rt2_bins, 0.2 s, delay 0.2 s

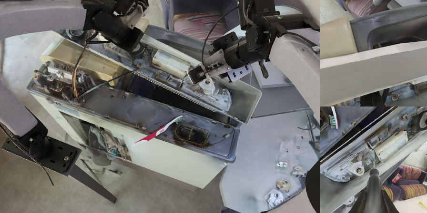R 336 -67 174, 23 42 -88, 53 70 48, 24. L 376 183 113, 48 -13 -87, -26 -97 0, 0. Camera -76 -77 705, 42 16 -89, 36 -93 0

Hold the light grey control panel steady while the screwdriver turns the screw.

0 128 128 128 128 128 128 255 128 128 128 128 127 127 253
